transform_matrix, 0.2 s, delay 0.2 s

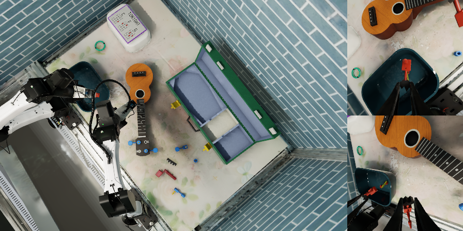R 211 98 144, 24 37 -90, 4 -93 -37, 22. L 158 261 132, 43 -23 -87, -70 -69 -17, 21. Camera 307 -181 1269, 8 10 -99, 77 -64 0
right matrix: 0.970 0.035 0.240 0.211 -0.058 -0.927 0.370 0.098 0.236 -0.373 -0.897 0.144; gripper: 0.022
left matrix: 0.565 -0.704 0.430 0.158 -0.688 -0.690 -0.225 0.261 0.455 -0.169 -0.874 0.132; gripper: 0.021

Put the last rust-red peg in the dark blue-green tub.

right matrix: 0.888 0.238 0.393 0.196 -0.001 -0.854 0.520 0.187 0.460 -0.462 -0.758 0.147; gripper: 0.000
left matrix: 0.645 -0.642 0.415 0.153 -0.590 -0.763 -0.263 0.325 0.486 -0.076 -0.871 0.117; gripper: 0.000
